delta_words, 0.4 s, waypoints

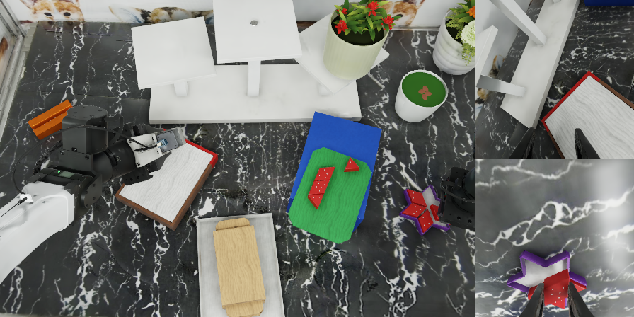R 387 791 274, 2 100 3, -33 3 -94, 25. L -150 728 392, 54 59 60, 33 51 -80, 39. Camera 836, -1 90 44, 100 1 0

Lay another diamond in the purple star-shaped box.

R right 2 down 4 tipaway 0 close 7 L right 0 tipaway 0 open 1
